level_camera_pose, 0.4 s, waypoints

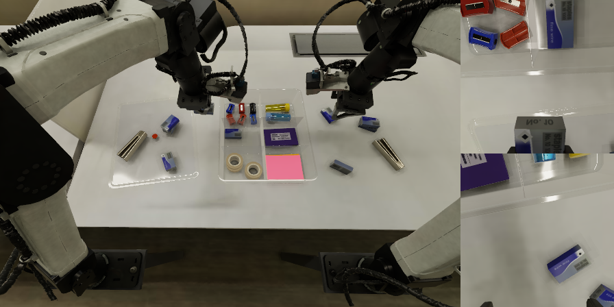R 276 435 337, -8 99 10, 16 -8 98, 62. L -72 423 329, 10 99 11, -8 12 -99, 28. Camera 548, -1 91 42, 100 1 0
R569609334492599510516492598062 L482606332510599511492512401028

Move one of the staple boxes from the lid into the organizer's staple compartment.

R605615335488599502520501598062 L511613329511597521501521402014
